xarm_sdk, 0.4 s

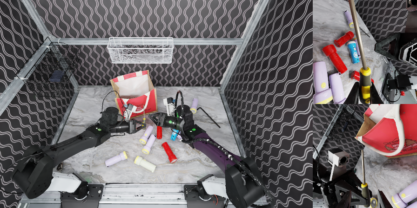R 307 -47 238, 45 85 -26, 42 -46 -78, 41. L 282 6 194, 28 -88 -37, -53 -47 71, 17. Camera -124 -64 893, 62 0 -79, 0 -100 0
right.set_servo_cartesian([306.9, -47.2, 237.8, -108.6, -34.5, -17.1])
right.set_gripper_position(372)
left.set_servo_cartesian([281.9, 6.1, 194.4, 117.5, -37.1, 0.4])
left.set_gripper_position(159)

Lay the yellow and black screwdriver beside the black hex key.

right.set_servo_cartesian([308.1, -44.7, 237.2, -108.5, -35.0, -17.3])
right.set_gripper_position(362)
left.set_servo_cartesian([283.0, 5.4, 197.4, 116.8, -37.9, 0.8])
left.set_gripper_position(0)
